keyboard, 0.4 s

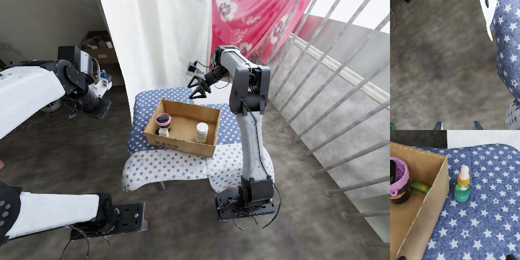R -1 438 558, -79 61 -9, -11 -1 99, 80. L -340 387 358, -32 86 40, 91 40 -13, 27. Camera 580, 3 80 59, 100 -4 0

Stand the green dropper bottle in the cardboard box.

R> a28 f17 s2 k1 l1 x44
